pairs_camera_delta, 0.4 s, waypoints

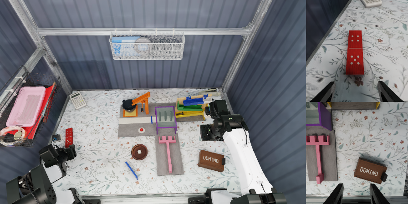R 253 157 782, 0 36 93, 100 -2 1, 39. L -479 256 929, -23 -21 95, 96 -23 18, 64. Camera 925, -1 -63 -78

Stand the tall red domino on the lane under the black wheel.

R: position x=+0 y=+0 z=+0 rotation rx=+0.1 ry=+0.0 rz=+0.0 grip=+1 | L: position x=+1 y=+10 z=+7 rotation rx=-3.3 ry=-0.6 rz=-4.0 grip=-1
